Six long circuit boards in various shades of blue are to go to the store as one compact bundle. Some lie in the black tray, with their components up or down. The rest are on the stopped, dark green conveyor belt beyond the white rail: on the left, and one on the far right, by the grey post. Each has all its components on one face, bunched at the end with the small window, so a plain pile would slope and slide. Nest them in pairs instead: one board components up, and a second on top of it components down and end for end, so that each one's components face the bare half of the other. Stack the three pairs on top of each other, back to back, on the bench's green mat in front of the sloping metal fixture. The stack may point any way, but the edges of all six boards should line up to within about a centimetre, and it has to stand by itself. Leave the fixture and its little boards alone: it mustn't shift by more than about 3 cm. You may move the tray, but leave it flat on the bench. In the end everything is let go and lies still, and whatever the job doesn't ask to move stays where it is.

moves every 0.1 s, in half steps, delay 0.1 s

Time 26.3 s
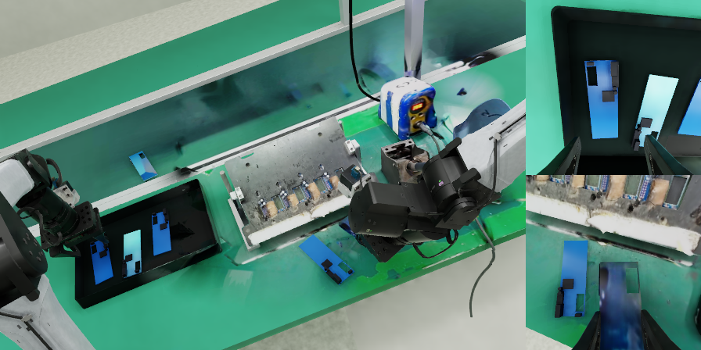C546 R506665360457578546577505563038 L370662374498599512592498539060

R499484504507504506490 L485500501
R501486504505504505490 L487500501
R501488502 L492500500
R501490502 L496498501
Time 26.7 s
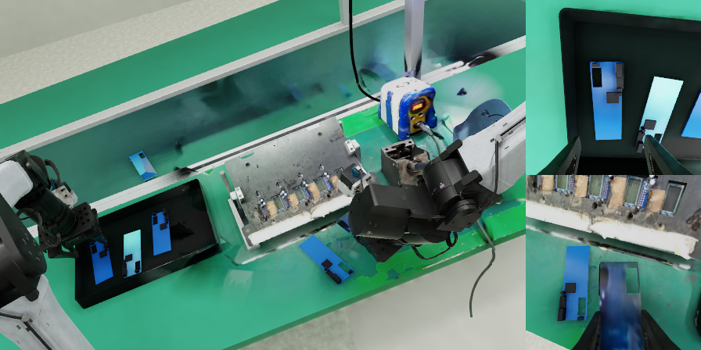C546 R506664361457576549578505562038 L369663374496599512592499540060

R500490500
R498490500
R498492500
R499496498
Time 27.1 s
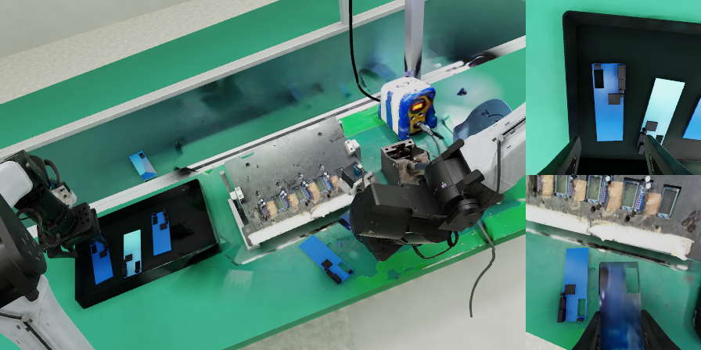C546 R506663361456575550578506562038 L368663374496599512592499540060

hold
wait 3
R486504499 L500498502500500500493
R473508500 L500498502500500500493
R453514497499498498490 L500498502500500500495
